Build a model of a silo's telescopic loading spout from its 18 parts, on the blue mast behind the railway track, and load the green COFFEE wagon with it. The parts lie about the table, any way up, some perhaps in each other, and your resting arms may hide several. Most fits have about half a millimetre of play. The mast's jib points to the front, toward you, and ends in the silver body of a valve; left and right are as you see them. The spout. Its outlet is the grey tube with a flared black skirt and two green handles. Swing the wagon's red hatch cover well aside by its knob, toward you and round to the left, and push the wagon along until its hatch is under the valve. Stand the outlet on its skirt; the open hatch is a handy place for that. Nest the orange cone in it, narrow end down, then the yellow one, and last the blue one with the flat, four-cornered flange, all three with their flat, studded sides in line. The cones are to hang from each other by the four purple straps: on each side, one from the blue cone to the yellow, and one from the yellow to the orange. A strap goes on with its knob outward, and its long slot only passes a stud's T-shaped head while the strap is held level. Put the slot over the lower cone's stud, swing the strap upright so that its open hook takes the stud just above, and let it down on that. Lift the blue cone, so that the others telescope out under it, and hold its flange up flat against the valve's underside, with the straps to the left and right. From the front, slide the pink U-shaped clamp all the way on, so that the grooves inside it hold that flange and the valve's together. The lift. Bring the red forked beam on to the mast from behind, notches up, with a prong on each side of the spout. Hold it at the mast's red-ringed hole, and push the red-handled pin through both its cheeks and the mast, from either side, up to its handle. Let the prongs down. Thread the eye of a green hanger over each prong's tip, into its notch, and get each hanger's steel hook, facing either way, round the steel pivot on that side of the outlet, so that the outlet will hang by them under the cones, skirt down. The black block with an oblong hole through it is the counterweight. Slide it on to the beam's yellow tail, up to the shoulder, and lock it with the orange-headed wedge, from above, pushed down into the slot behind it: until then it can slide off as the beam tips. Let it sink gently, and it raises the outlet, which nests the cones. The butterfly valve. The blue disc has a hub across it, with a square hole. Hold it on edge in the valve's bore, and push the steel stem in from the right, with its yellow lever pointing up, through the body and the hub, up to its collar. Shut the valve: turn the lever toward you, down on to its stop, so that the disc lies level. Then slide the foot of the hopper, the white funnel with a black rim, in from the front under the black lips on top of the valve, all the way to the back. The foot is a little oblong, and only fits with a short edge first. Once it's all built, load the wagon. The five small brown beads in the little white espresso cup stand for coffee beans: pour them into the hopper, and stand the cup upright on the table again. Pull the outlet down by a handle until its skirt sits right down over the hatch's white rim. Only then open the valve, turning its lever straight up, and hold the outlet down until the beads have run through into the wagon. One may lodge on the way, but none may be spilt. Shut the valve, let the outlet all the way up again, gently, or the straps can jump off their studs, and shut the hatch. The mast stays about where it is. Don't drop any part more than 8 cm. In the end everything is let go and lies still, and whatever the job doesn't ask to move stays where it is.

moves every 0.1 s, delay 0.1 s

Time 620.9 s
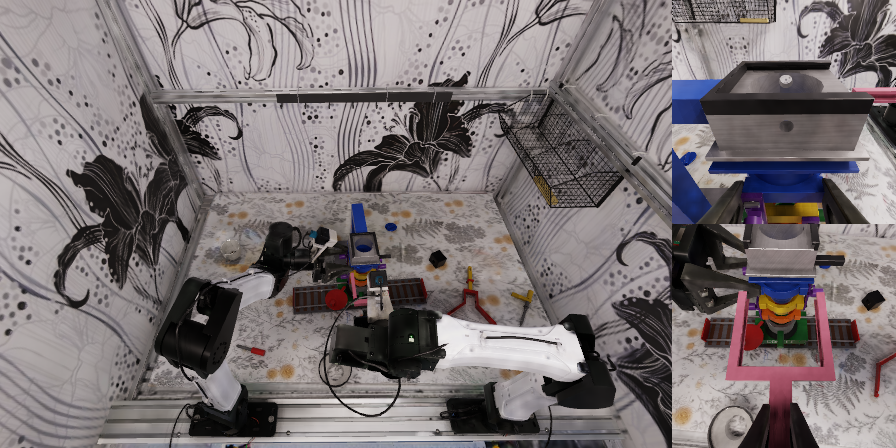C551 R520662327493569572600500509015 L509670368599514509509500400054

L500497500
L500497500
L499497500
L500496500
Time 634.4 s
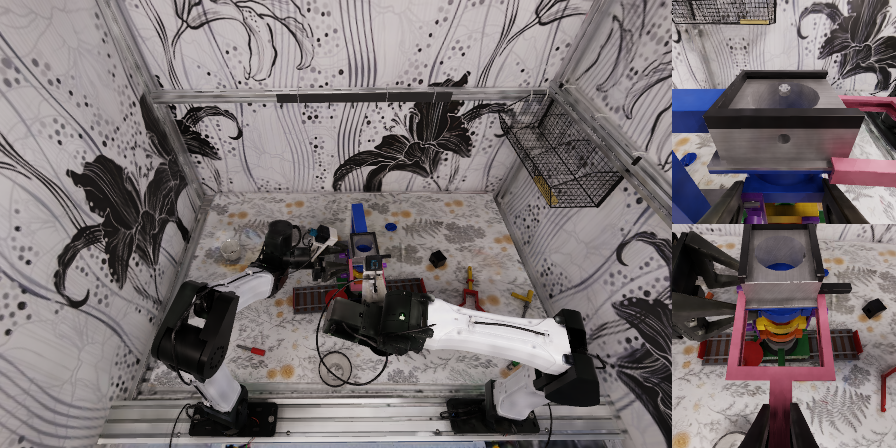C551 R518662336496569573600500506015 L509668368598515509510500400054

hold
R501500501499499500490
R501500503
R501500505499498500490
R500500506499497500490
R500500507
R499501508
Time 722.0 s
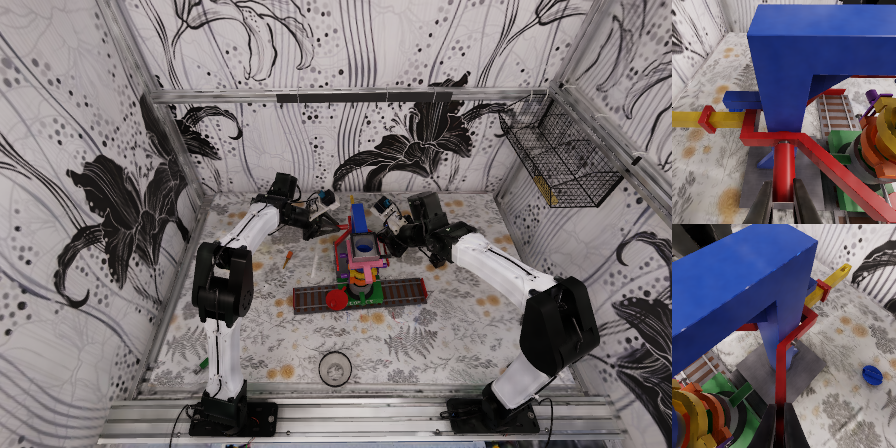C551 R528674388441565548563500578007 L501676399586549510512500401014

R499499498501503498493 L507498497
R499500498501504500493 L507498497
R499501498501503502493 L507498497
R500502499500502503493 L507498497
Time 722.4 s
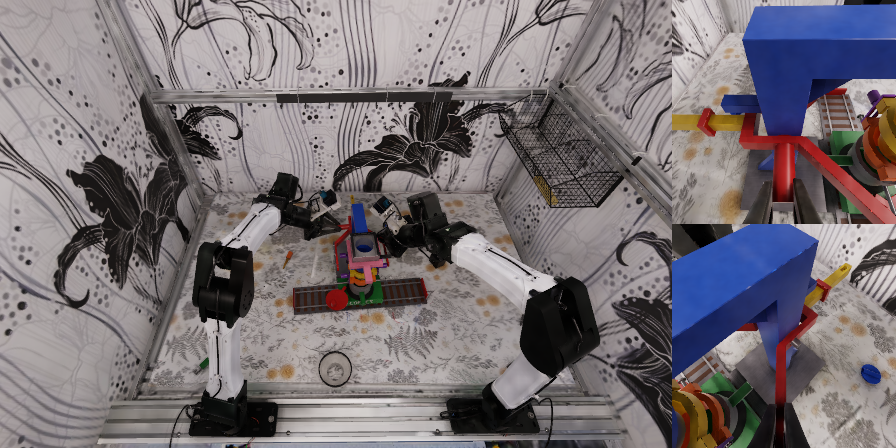C551 R528674388441565549564500577007 L502676399586550511512501401014

L507498497
R500501500499500503493 L507498497
R500500500499500501493 L507498497
R500499500500500499493 L507498497
L507498497
L507498497
L507498497
L507498497
L507498497
L507498497
L507498497
L507498497
L507498497
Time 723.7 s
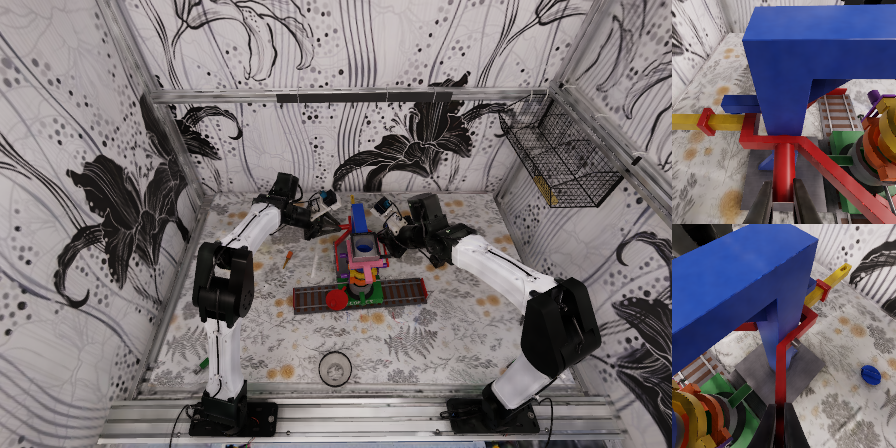C551 R528674388441564549564500577007 L502676399586550511512501401014

L507498497
L507498497
L507498497
L507498497
L504499498500501499490
L501500499500500500490
L502500499500500500516
L502500499500500500516
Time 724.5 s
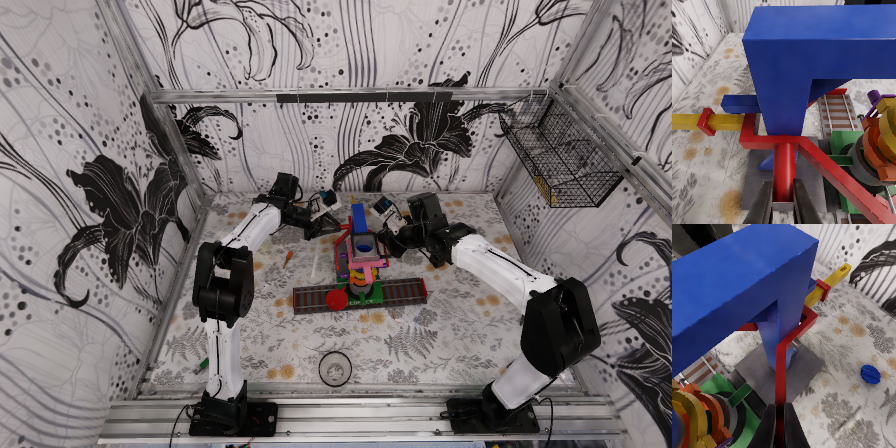C551 R528674388441565549564499577007 L502676399586550511512501401015

L502500499500501500514
L493502501
L492502500
L492502500
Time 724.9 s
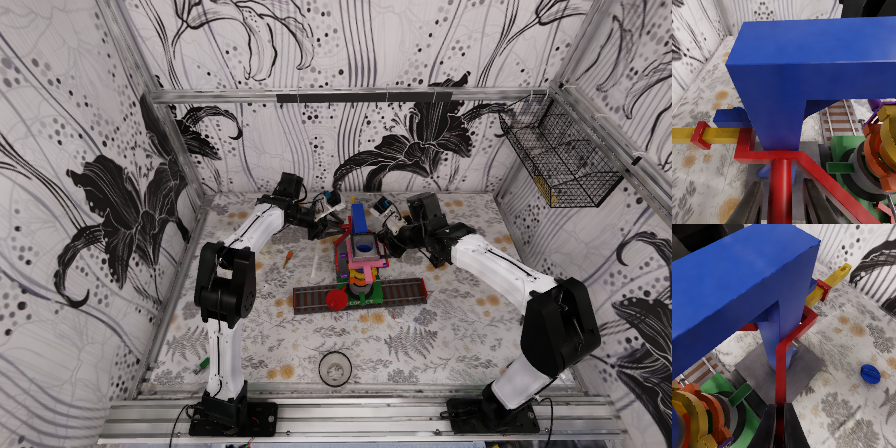C551 R528674388442565549564499577007 L504675399586549510511502401029

L485498499
L480494497
R501501500503499501493 L471487496
R501502500505500501493 L463481497
R501502500505500501493 L470482498
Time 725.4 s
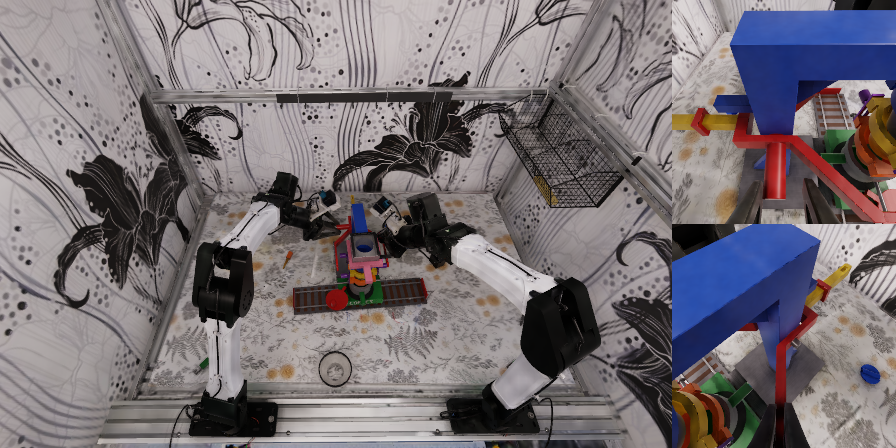C551 R528674388442565549564499577007 L500675398586550509510499401029

R501503500507500501493 L481486497
R501504500509500501493 L492490495
R501504500511500501493 L496491496
R501504500511500500493 L498491497
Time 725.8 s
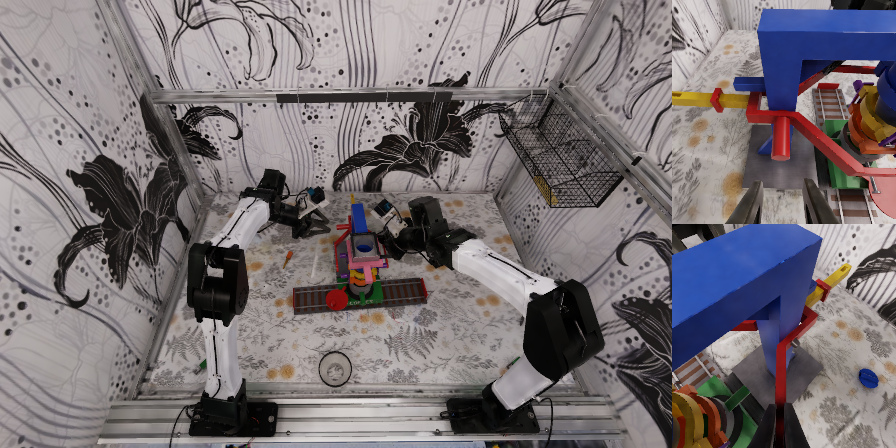C551 R528675388440561552564496577007 L494673398586550509511498401029

R500504500511500500493 L498490499
R500504500512500500493 L498490499503500499500
R501504500512500500493 L498490499
R500504500512501500493 L498491500
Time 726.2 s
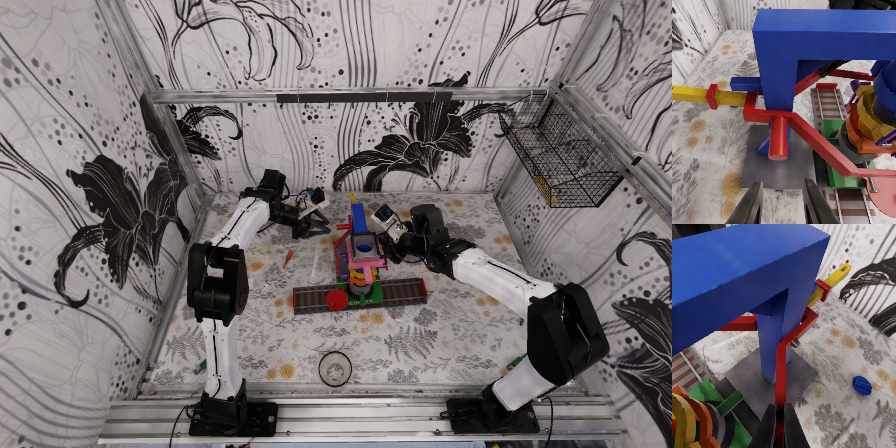C551 R528676388440555558564490576007 L494673397586550508510498401029

R500503500509501499514 L498492500
R501502500506501499509 L498496500
R501501500504500499507 L498500501
R508508500501502498500 L498502501
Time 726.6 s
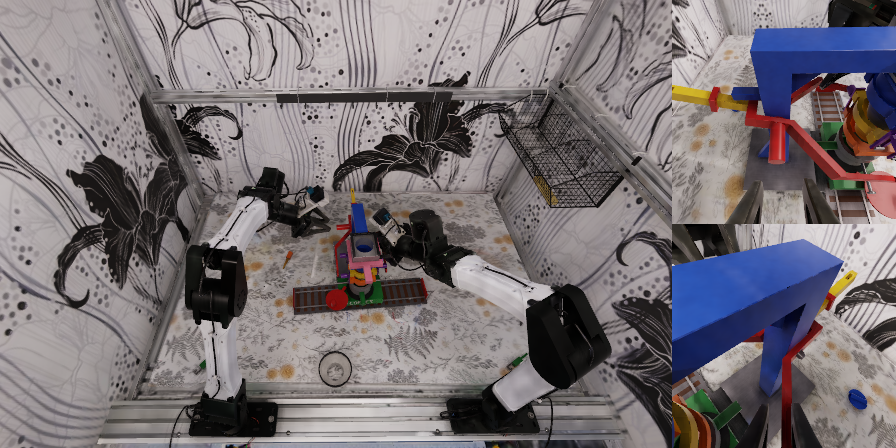C551 R525675388437548561562484576017 L494670397586549509510501400029

R511510500499503497500 L498502501
R510510500498503497500 L499502501
R510509500498503497500 L500502501
R512503495498503498500 L500502500
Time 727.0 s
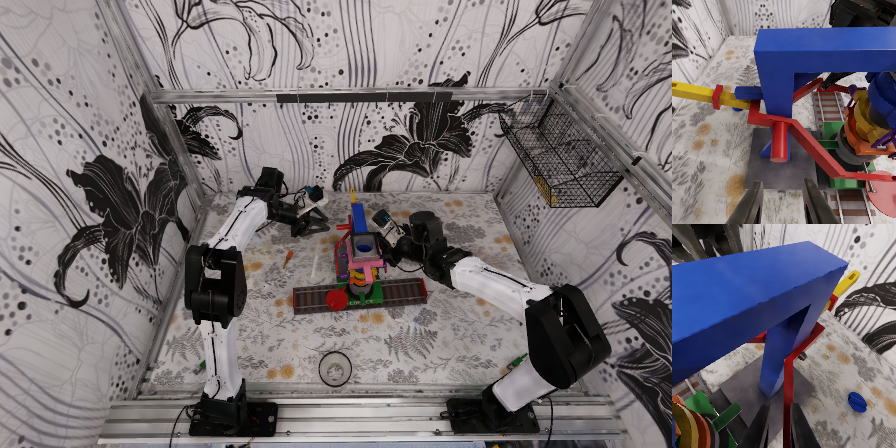C551 R525676388437547562562482576016 L493670397586549509510501401029

R515499491498502498500 L500502500
R513496492 L500502500
R511495492 L500503500
R508497489 L500502500
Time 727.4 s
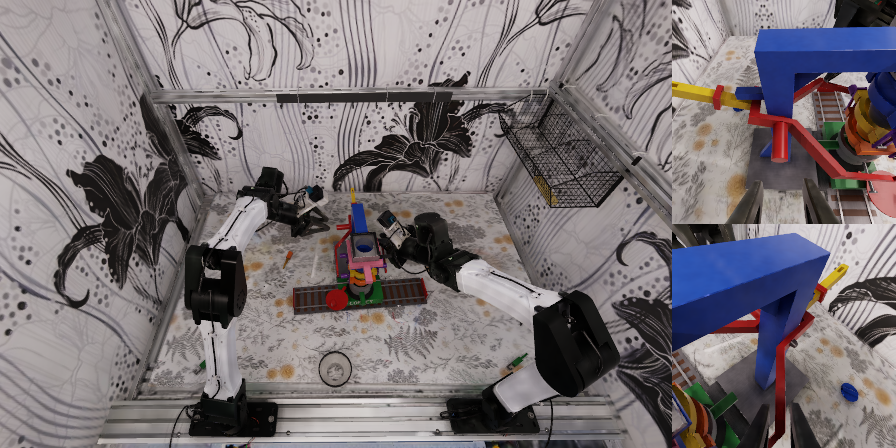C551 R529675387440548564564481575016 L493670397587549510510501401029

R507499488 L500502500
R506500488497499499500 L500502500
R505502489497499499500 L500502500
R506502490496499499500 L500502500
